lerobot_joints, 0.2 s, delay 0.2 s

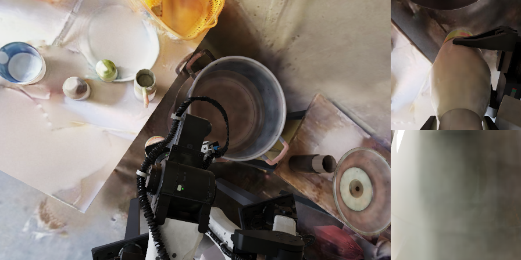R joints 71 126 41 76 64 8, 275 98 81, 99 11 -7, 11 -99 1, 82. L joints -26 93 87 -80 -1 56, 270 102 184, 5 0 -100, -99 -14 -5, 42. Camera 331 145 714, -1 -24 -97, -18 -96 24
{"right_j1.pos": 70.7, "right_j2.pos": 126.2, "right_j3.pos": 40.6, "right_j4.pos": 76.2, "right_j5.pos": 63.8, "right_j6.pos": 8.0, "right_grip.pos": 87, "left_j1.pos": -26.1, "left_j2.pos": 93.3, "left_j3.pos": 86.7, "left_j4.pos": -80.4, "left_j5.pos": -1.4, "left_j6.pos": 55.7, "left_grip.pos": 44}

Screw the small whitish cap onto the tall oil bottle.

{"right_j1.pos": 70.7, "right_j2.pos": 126.2, "right_j3.pos": 40.6, "right_j4.pos": 74.4, "right_j5.pos": 63.6, "right_j6.pos": 8.7, "right_grip.pos": 44, "left_j1.pos": -26.0, "left_j2.pos": 93.3, "left_j3.pos": 86.8, "left_j4.pos": -80.2, "left_j5.pos": -1.1, "left_j6.pos": 55.9, "left_grip.pos": 43}
